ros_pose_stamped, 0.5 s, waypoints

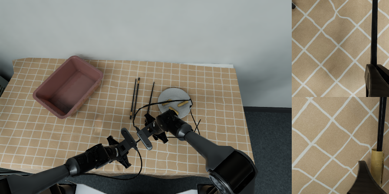R 259 -64 55, 6 21 -98, 79 59 17, 35. L 176 49 58, 22 -29 -93, -80 -59 0, 5. Camera 66 -38 874, 41 0 -91, 0 -100 0
right_pose: {position: {x: 0.2594, y: -0.0642, z: 0.0552}, orientation: {x: -0.440, y: -0.891, z: -0.107, w: 0.021}}
right_gripper: {position: 0.0348}
left_pose: {position: {x: 0.1765, y: 0.0491, z: 0.0578}, orientation: {x: 0.877, y: -0.443, z: 0.167, w: 0.083}}
left_gripper: {position: 0.0048}

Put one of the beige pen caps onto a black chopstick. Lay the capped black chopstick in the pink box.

right_pose: {position: {x: 0.3315, y: -0.1470, z: 0.0700}, orientation: {x: -0.474, y: -0.878, z: -0.069, w: 0.020}}
right_gripper: {position: 0.0303}
left_pose: {position: {x: 0.1771, y: 0.0482, z: 0.0691}, orientation: {x: 0.872, y: -0.440, z: 0.191, w: 0.094}}
left_gripper: {position: 0.0000}
